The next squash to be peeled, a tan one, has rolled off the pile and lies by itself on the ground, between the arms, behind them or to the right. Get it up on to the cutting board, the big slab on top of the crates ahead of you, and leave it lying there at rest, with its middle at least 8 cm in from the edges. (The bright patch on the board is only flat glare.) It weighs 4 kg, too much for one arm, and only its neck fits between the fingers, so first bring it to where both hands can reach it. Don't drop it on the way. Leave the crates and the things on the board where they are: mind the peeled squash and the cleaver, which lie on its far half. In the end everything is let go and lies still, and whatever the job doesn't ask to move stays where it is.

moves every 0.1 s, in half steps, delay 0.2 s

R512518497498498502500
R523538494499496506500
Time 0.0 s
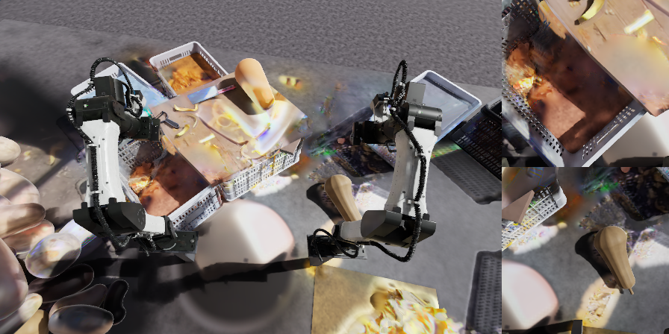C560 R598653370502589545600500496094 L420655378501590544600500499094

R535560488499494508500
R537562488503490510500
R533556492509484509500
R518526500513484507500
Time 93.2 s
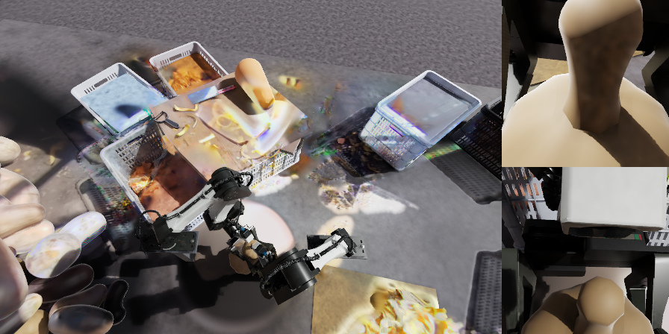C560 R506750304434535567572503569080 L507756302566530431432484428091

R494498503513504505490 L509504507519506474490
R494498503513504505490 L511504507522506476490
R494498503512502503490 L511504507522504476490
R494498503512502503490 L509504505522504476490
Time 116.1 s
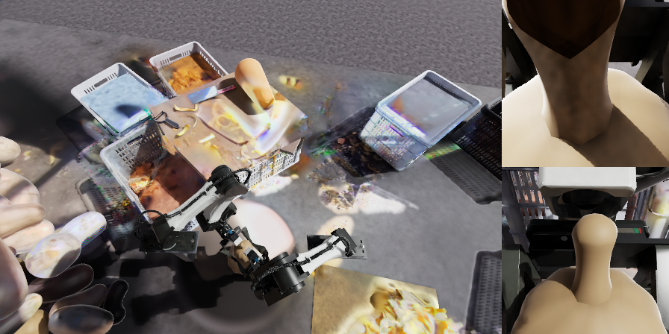C560 R498753302433527569571498570085 L499757301567527431429498430092

R493462509506514519490 L508490499499504494490
R493450509505518526490 L512476497497508486490
R497440510503520532490 L517462494496512480490
R503430512502524538490 L523450494493516473490
R513422513502526542490 L531438493494520466490
R522414516501530546490 L537426490492524461490
R528406515501532552490 L545414489491528455490
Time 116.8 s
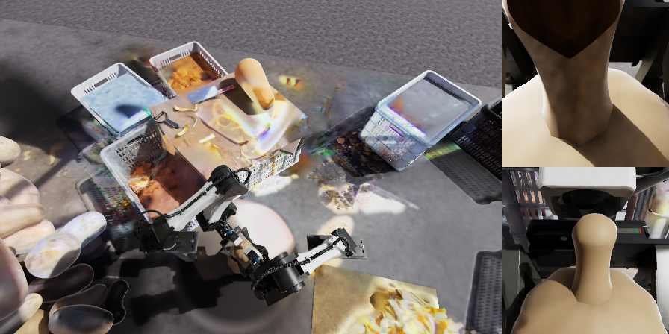C560 R498753302433527569571498570085 L500757301567526431429498430092

R534398519502536556490 L549404489493532448490
R535388523504536558490 L549390489498536440490
R537376526504540562490 L547378487501540434490
R533368527506538560490 L543368485503540431490
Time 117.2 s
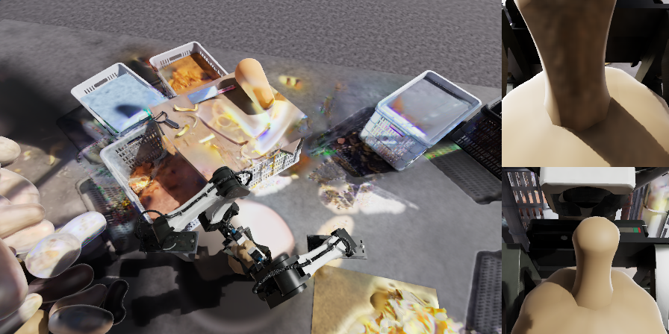C560 R501753302433527569572501570085 L503757301566526430428495430092

R531358527508538557490 L541360486503540429490
R525360526508538557490 L537360486504540425490
R517346524508540559490 L528346483504542425490
R508346521509540563490 L520346480502544427490
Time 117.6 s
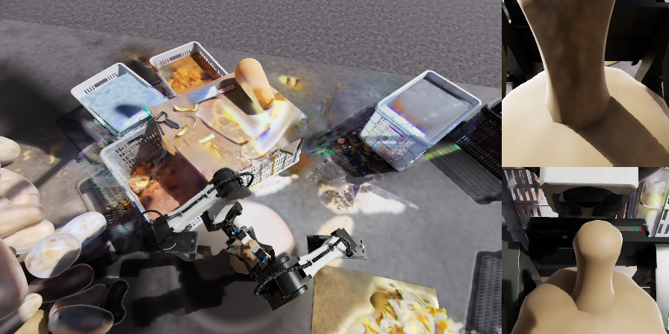C560 R505753303432529568571501570085 L506757301567527430429494430092

R504348520507540566490 L514348478499544430490
R498354516503540570490 L507354475495544432490
R495356513502540572490 L503356472491546433490
R493356513502540574490 L503356472491546433490
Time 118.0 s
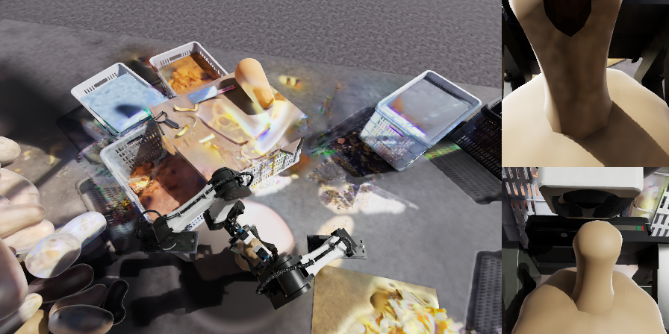C560 R507752304433530568570495571085 L509756303567529432429500430092

R493356513502540574490 L503356472491546433490
R496358517502542574490 L503358472491546433490
R498348518502542572490 L505348471493546432490
R498356518502542572490 L505356473493546432490
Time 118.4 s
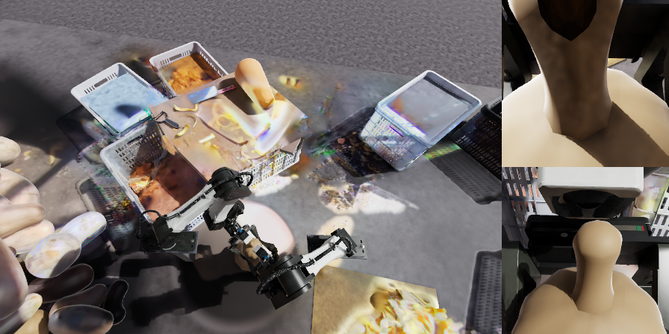C560 R507751304433530568570496571085 L509754303568529432429499429092

R498350520501544570490 L505348473495546432490
R498350522499544568490 L505346473497546432490
R498362522499542566490 L503358474497544434490
R498356522497542569490 L501350472497544434490
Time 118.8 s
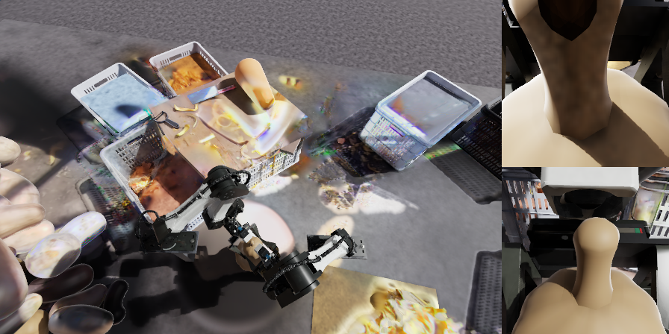C560 R508744304432528568570495571084 L509748302568526432429500429092

R498352522497542571490 L501344472499544436490
R498362522497542567490 L503354474501544434490
R498350522499542566490 L506340477503544431490
R499344524499542566490 L506332479507544429490
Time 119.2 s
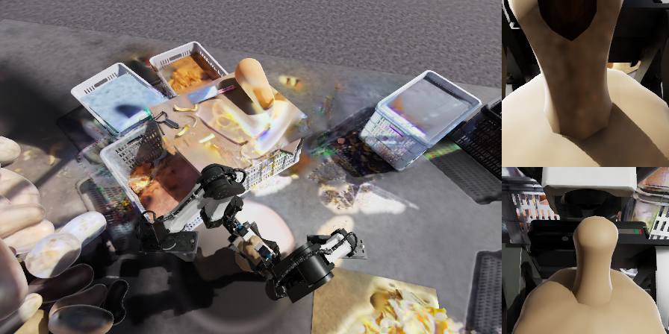C560 R507737303432527568570497571084 L509740302568525431429499429092

R499356526497542567490 L506344481507544431490
R495342527495540567490 L506328483509544429490
R495364527495540565490 L506350483509544429490
R493348527493540563490 L507332485510542425490
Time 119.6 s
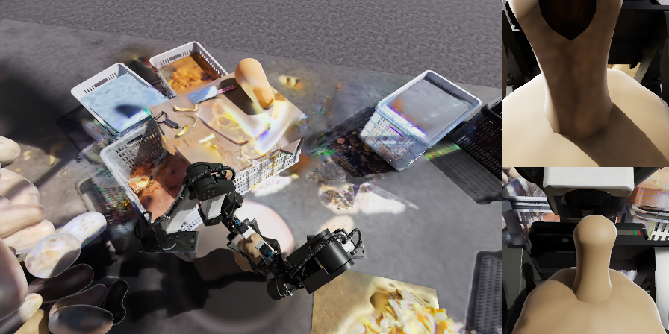C560 R507728303431526568570498571084 L509732302568524431429498429092

R491366527491540563490 L507350485510542425490
R487342532487536564490 L507322489510542423490
R487358530485536566490 L507340489510542427490
R487372528485536566490 L505352487510542427490
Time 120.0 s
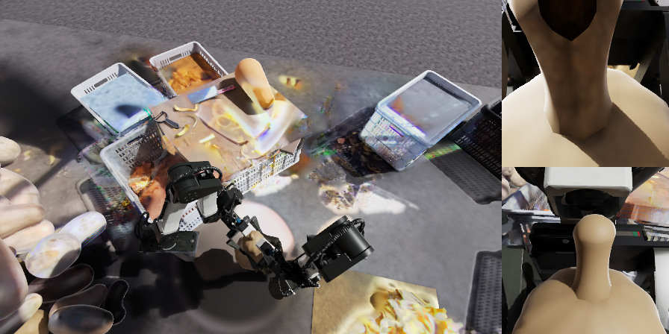C560 R508720304431524568570497572084 L510724302569524431429499429092

R481354530481534566490 L505332489512542424490
R481364528481534566490 L505344489512542424490
R483370528481534566490 L507348489512542422490
R481346532479530569490 L505324493516540420490
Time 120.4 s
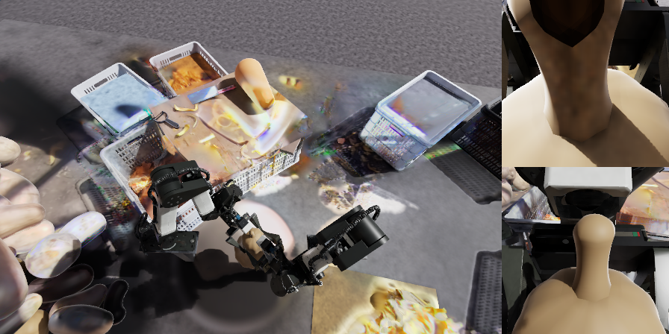C560 R508714304430524567569497572084 L510718303569524432430499428092

R481356530479530569490 L505334493516540420490
R481362530479532569490 L505338491516542422490
R483380526479534569490 L507356487516544422490
R477350533473528571490 L505326493518542420490
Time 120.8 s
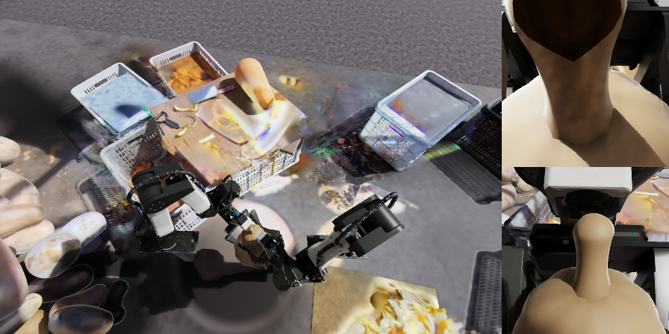C560 R507708306429524566567497574084 L509712304571524433432499427092

R479352532473528569490 L505328493518542420490
R481356530475530569490 L507332491520542420490
R483374526475532569490 L509348487520546420490
R479344534473526573490 L506322495524542417490
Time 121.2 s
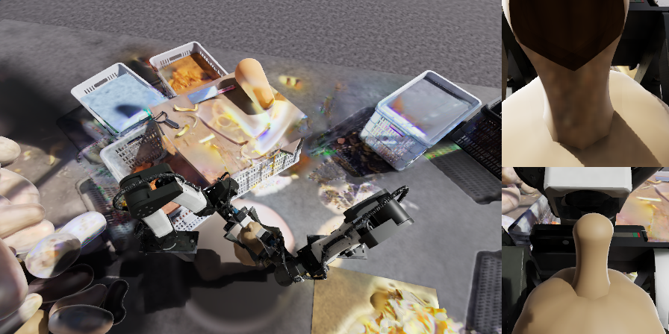C560 R507704307427524564566497575084 L509707305572523435433499426092

R479344534473526573490 L505322493524542417490
R481348532475528573490 L505326491524544417490
R483362526475530573490 L509340487524546417490
R483372526473532573490 L508350485524548417490
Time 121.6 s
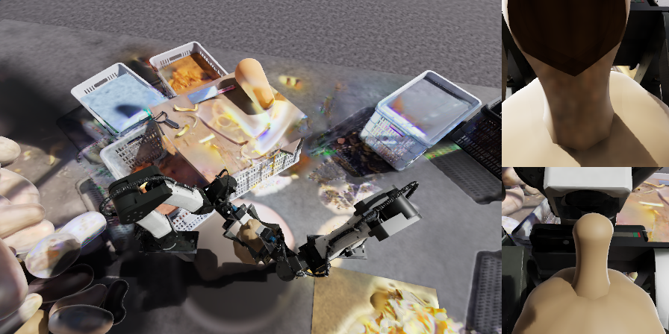C560 R506700308426524563564497577084 L509704306573524436435499424092

R482374524473532573490 L508352485524548417490
R482374524473532573490 L508352485524548417490
R484374524473530571490 L508352485522546417490
R484376522473530571490 L508354483522546419490
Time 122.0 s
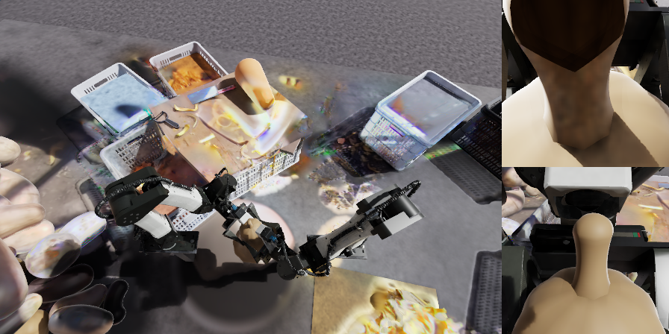C560 R506699308426524563564497577084 L509703307573524436435499424092

R484378520473530571490 L508356481522546419490
R481342530471522573490 L505322489524542417490
R483346530471520573490 L507324491525542417490
R483352528473522573490 L507330489526542419490
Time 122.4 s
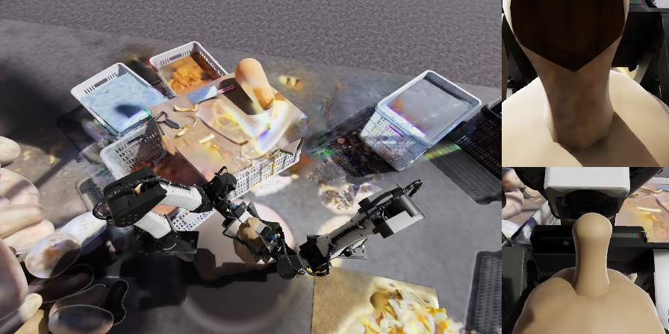C560 R506698308426523563564497576084 L508701307573523436434499424092

R484370522473524571490 L508348483528544419490
R483344530473516573490 L503328488532540420490
R483346530473516573490 L503330488532540420490
R483348528473516571490 L503334486532540420490
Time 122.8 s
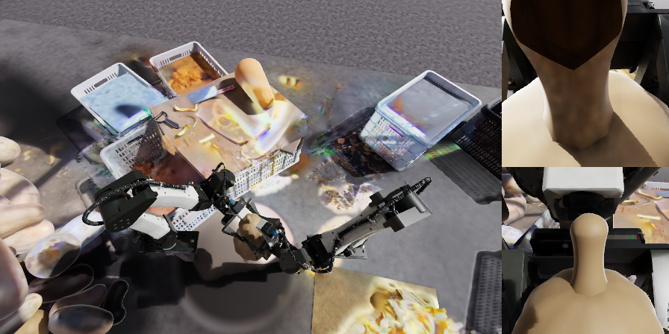C560 R506693310425522562563498577084 L508696309575521437436500423092

R484366522475518569490 L504350479532544418490
R485336532473512573490 L501328486534540418490
R485338532474512575490 L501328486534540420490
R485340528474512575490 L500330484534542420490
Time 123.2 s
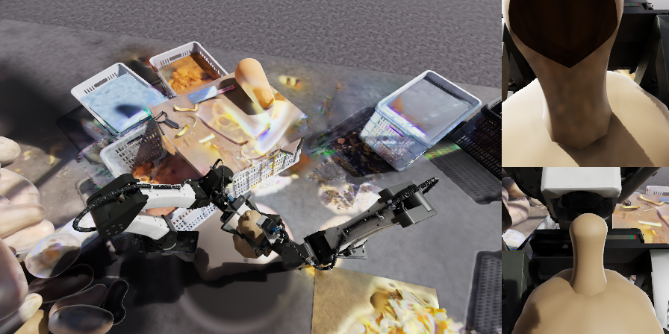C560 R506689311423521561562498579084 L508692310576521439437500422092

R486352520476516575490 L499344476536544420490
R486364518473518573490 L501354474536546420490
R486366518473518573490 L501356474536546420490
R486366518473518573490 L501356474536546420490
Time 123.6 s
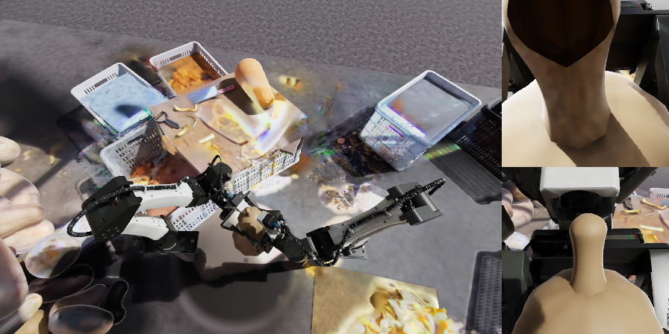C560 R506685313422521559560499580084 L508689312578521440439500421092

R486366518473518573490 L501356474536546420490
R486366518473518573490 L501356474536546420490
R486366518473518573490 L501356474536546420490
R486366518473518573490 L501356472536546420490
R486366518473518573490 L501356472536546420490
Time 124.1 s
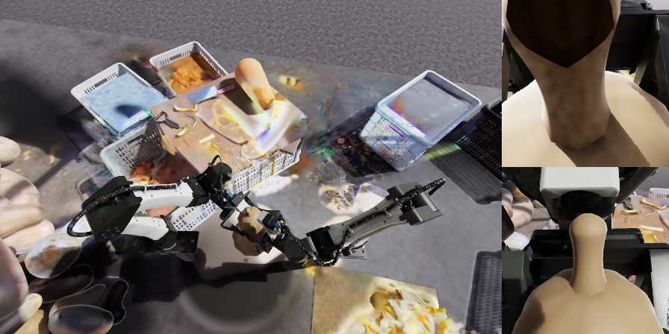C560 R506685313422521559560499580084 L508689312578521440439500421092

R486366518473516573490 L501356474536544420490
R486366518473518573490 L501356472534544420490
R500500500500500500490 L500500500500500500490
hold
R500496500 L502504496
R498480502501504510490 L501498492497506492490
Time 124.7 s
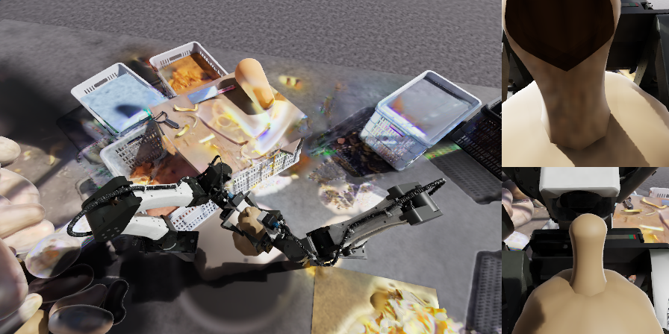C560 R506685313422521559560499580084 L508689312578521440439500421092

R496476500502506516490 L503494486493510489490
R496478496502508520490 L502494484491514487490
R493482495501510524490 L504498481489516487490
R493488493501510524490 L504504481489516487490
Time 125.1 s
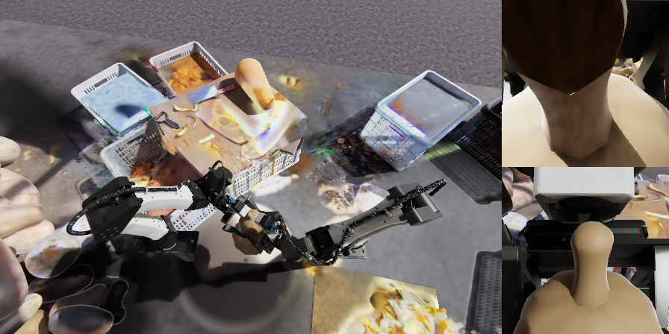C560 R506691313422529556557494582084 L509695312580528446443502418092

R493490493503510526490 L504496481489514487490
R494476497503510528490 L504482483488516485490
R494462499503512530490 L505468487488516485490
R496456502505512528490 L507462489488516483490
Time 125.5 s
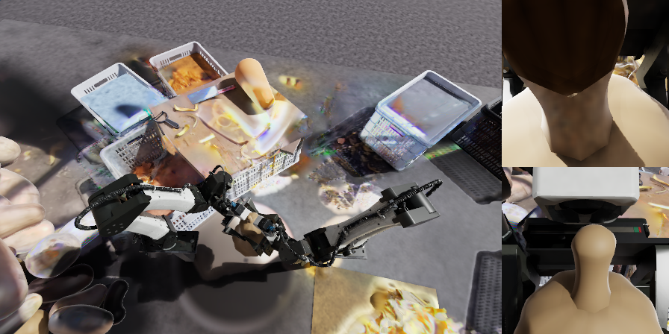C560 R506695312423532555557494582083 L509699311580529447444502417092

R496456502505512528490 L507462489488516483490
R496456502505512528490 L507462489488516483490
R490448501503510528490 L508450497492516479490
R484438504499506530490 L507438505496514476490
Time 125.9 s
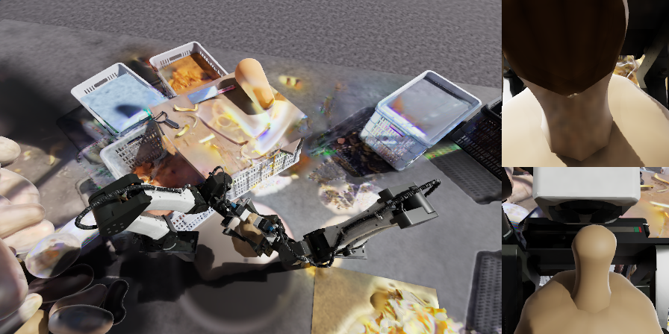C560 R506696311423531555557495582083 L509700310579529447444501417092

R475422507497500530490 L503420510497516472490
R467410508495496531490 L500402518501516468490
R461392508493490531490 L497380526502516464490
R455374509493484533490 L495360531508516459490
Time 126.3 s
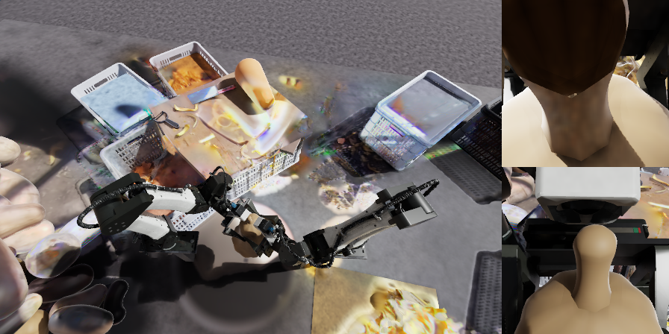C560 R506696312423531556557495582083 L509701311579529446444500417092

R450364507493480533490 L494346535511516455490
R448358501494474535490 L492338535515516452490
R453374491492476535490 L497354524515516452490
R455374489492476537490 L496354521513516452490
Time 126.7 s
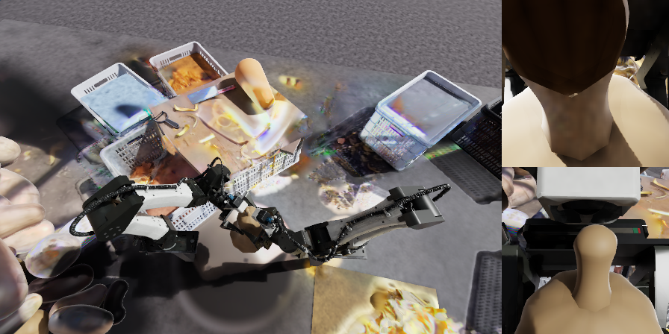C560 R504690317422531554556496583083 L507695316581528448446499416092

R455372491492474539490 L494352519511516455490
R456378486492476539490 L496358517511518455490
R457370490494474539490 L496350519513516454490
R457364492496472539490 L494346521513514454490
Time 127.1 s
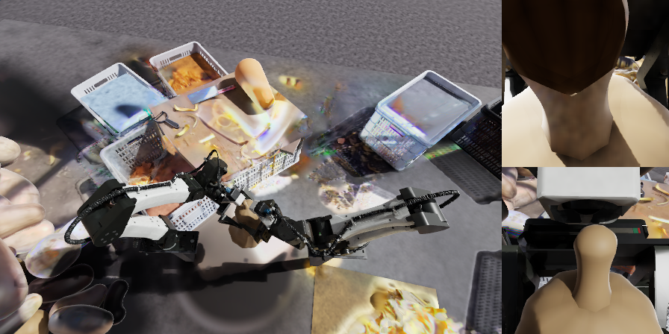C560 R503686320421532551553496585083 L506690319582527450448499415092

R459370488496472541490 L495352515511516455490
R457364490498470540490 L494346517513514454490
R460374482498474540490 L495356509513516454490
R459364488500470542490 L493346515513516454490
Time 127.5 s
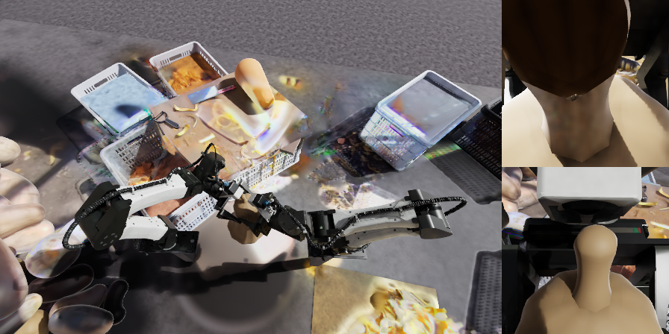C560 R502682323419533549551496586083 L505686322584527452451499413092

R460370482500474542490 L495350509515518454490
R462374480500474542490 L496356504515518454490
R460368484502472542490 L495350509515516452490
R460372480500472542490 L497354506513516454490
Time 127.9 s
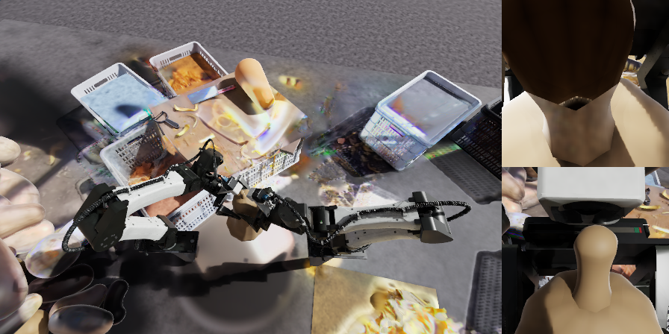C560 R501680326418534546548497588083 L504684325585528454453497412092

R461374478500474542490 L496354502515518452490
R460366482504472542490 L495346507515516454490
R460368482503472544490 L494348505515516454490
R460370478503472544490 L494350503515518452490
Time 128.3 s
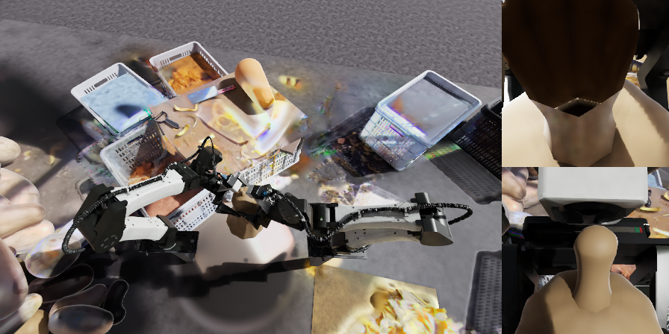C560 R501678327418535545547496588083 L504682327585528456455498411092

R461376474505474544490 L496356498517520452490
R460368482504472542490 L495348507515516454490
R460368482504472542490 L494348505515516452490
R460370480506472542490 L494352503515516452490
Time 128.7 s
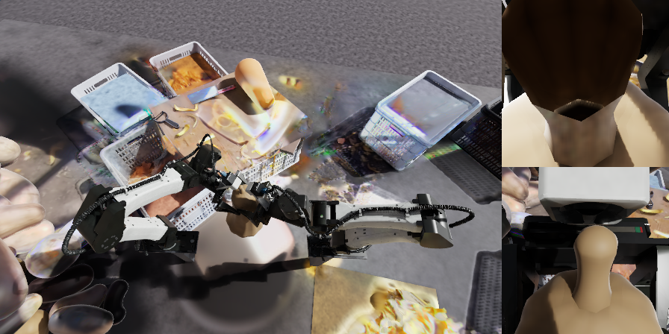C560 R501677329417535543545497589083 L503681328586528457456497410092

R458366484506470542490 L493346507515514454490
R458368482507470544490 L492350505515516454490
R458370480507472544490 L492350503515516454490
R456364486509468543490 L491346509515514454490
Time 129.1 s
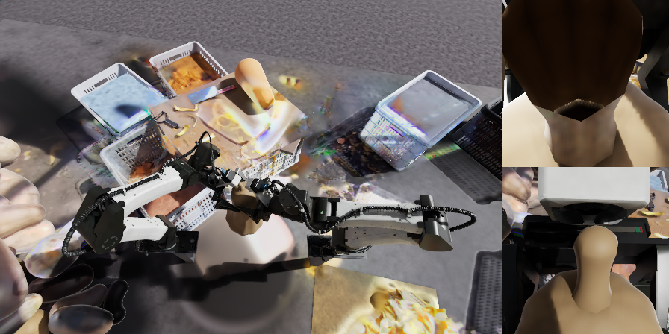C560 R500675331416535541543497590083 L503679330587528459459497409092

R456366484509470543490 L491350507516514456490
R456368480509470543490 L492350503516514456490
R459374474508472541490 L494356497517518454490
R456364484511468543490 L491348507516512456490
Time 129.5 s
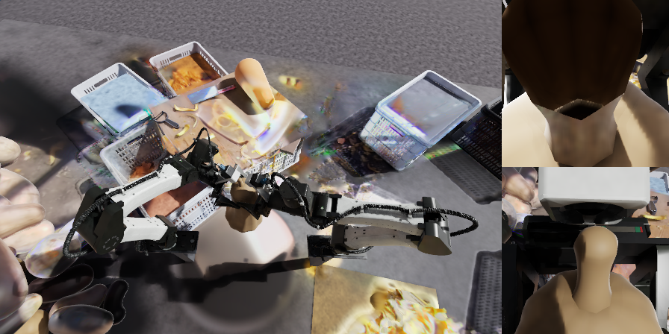C560 R500673333415535539541497591083 L503677332588528462461497408092

R456364484511468543490 L490348505516512456490
R458366480511468543490 L490350503516514456490
R459370472511472543490 L493354495516516456490
R456360484511468543490 L491346507516512458490
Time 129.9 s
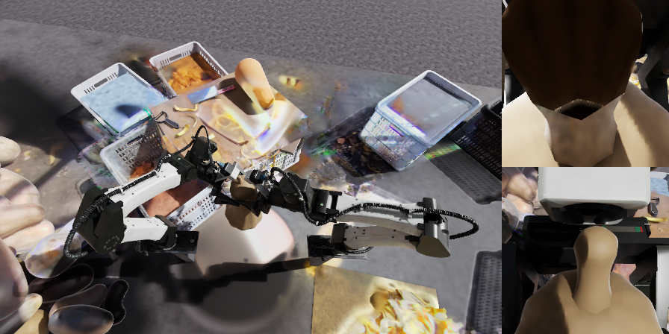C560 R500672334414536538539497592083 L503676334589528463463497407092

R456360484511468543490 L491346507516512458490
R458362480513468545490 L490348505516512458490
R459368474513470545490 L494356497518516458490
R458358486515466545490 L489348509518510460490
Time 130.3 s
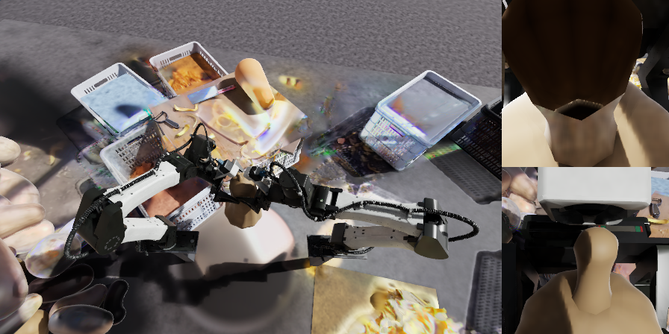C560 R499670336414536536537497593083 L502674336590528465465496407091

R456358484515466545490 L489348509518510460490
R458362482515466545490 L490350505518512458490
R459356490517464543490 L492346515520508460490
R458358486517464543490 L491350511518510460490
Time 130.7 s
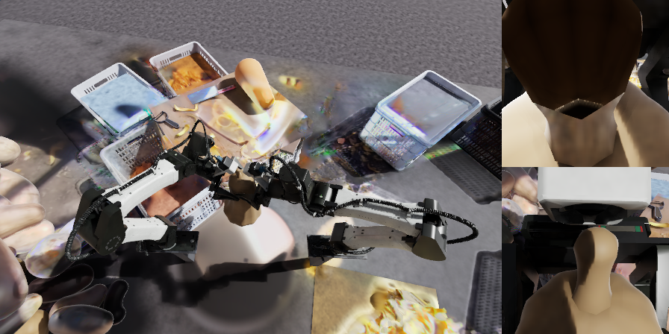C560 R499668338413536534535498594083 L502672337590528467467496406091

R460360482517466543490 L493352509520510460490
R461352490519464544490 L492348517522508460490
R460358486517464545490 L491352513520508462490
R462360482519466544490 L493354509520510462490
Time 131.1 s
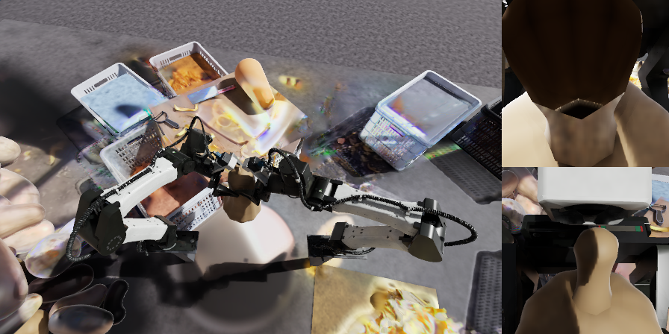C560 R498666340412537531532497595083 L501670340591528470470496405091

R463352492521462544490 L492348521522506461490
R463356488518464542490 L492352517522508461490
R464358484519464544490 L493356513522508461490
R465352494522462542490 L492350523524506463490
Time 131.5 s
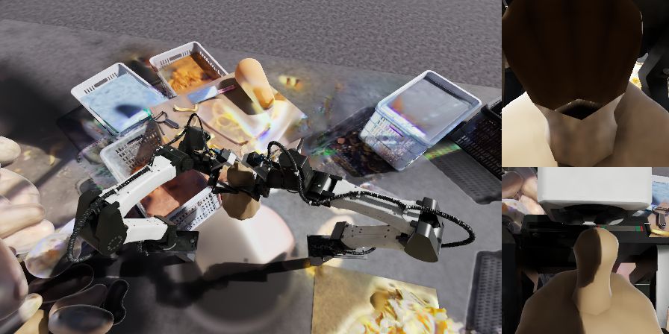C560 R497664342411536528529498596083 L500668342592528473473496404091

R465356490521462544490 L494356519522506463490
R466358485521464544490 L494358517524508463490
R467354493522462542490 L495356527527506465490
R469358489520462542490 L494358523525506465490
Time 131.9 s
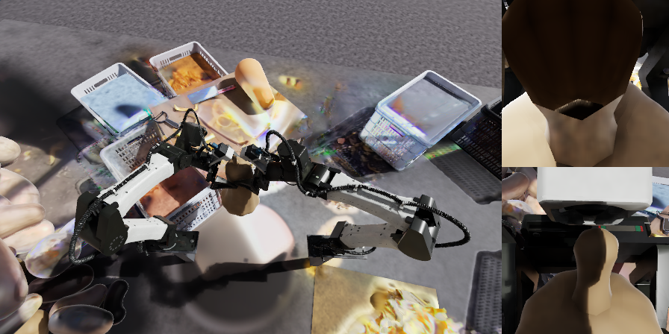C560 R496662346410537524525498597083 L499666346593528477477495403091

R466348504522456542490 L492350539527502465490
R469356495522460542490 L495358531527504465490
R470352503522456542490 L492356541527502467490
R471348511524454542490 L491354551529498469490
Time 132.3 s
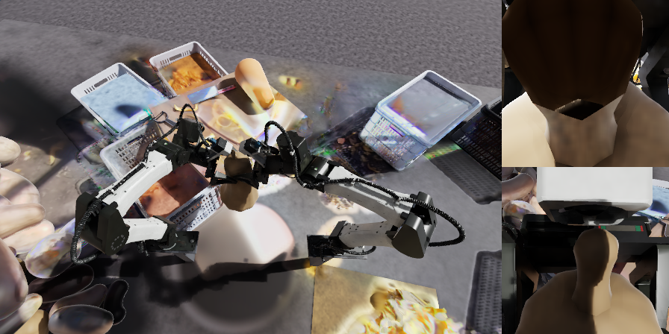C560 R495659350409537519520498598083 L498663350594529482482496402091

R472352503522456542490 L492358543529500469490
R473352507527454543490 L491360551533498468490
R475352511525452544490 L490362557533498470490
R476356502522456542490 L493366547531500471490
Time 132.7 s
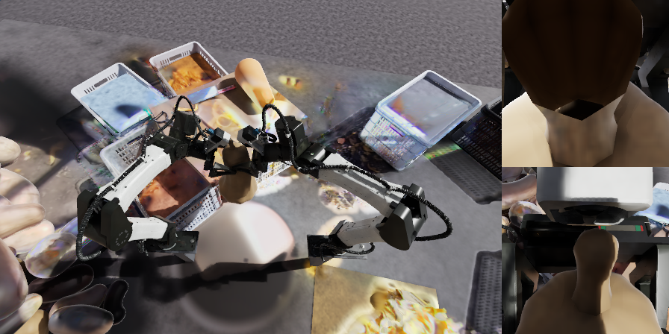C560 R494656355408537514514498599083 L497660356595529487488495401091

R477352506527454543490 L492366555535500472490
R481356488527458543490 L494370537535504472490
R480354500525456544490 L491370549535500472490
R479354508525454544490 L488374558536500474490
